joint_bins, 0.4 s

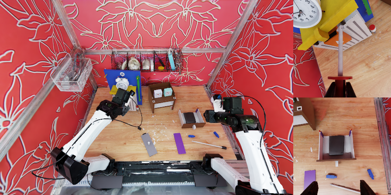R joints -1 51 67 -66 -2 -2, 228 -309 268, 64 0 -77, 0 -100 0, 59. L joints -28 70 73 -55 -28 20, 307 227 270, 69 16 -71, -40 -73 -55, 13. Camera -153 63 862, 66 0 -75, -1 -100 -1

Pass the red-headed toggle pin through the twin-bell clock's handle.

128 128 128 128 128 128 162 125 162 177 124 88 119 0
